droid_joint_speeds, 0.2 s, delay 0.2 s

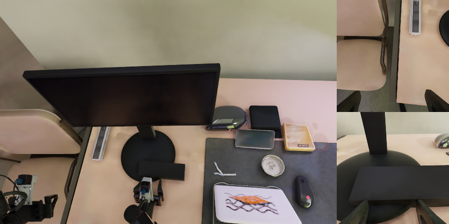R joints 45 126 33 74 48 15, 368 -33 30, 97 -6 -22, -7 -100 0, 67. L joints 26 58 50 -47 14 19, 256 311 182, 60 4 -80, 6 -100 0, 90. Camera 142 -205 985, 49 11 -86, 7 -99 -9

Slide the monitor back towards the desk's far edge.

[-0.14, 0.02, 0.22, -0.03, -0.12, -0.04, 0.27, 0.00, 0.00, 0.00, 0.00, 0.00, 0.00, 0.03]
